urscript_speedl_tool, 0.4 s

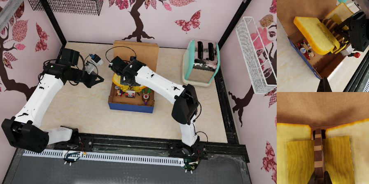R -21 736 496, 4 87 50, 100 0 -9, 9. L -172 676 455, 67 69 28, 62 -31 -72, 0. Camera 915, 2 87 50, 100 -2 0

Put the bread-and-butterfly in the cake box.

speedl(in_tool([-0.022, -0.002, 0.038, 0.00, 0.00, 0.00]), a=5) # right
rq_move(255) # right
speedl(in_tool([0.000, 0.000, 0.000, 0.00, 0.00, 0.00]), a=5) # left
rq_move(255) # left
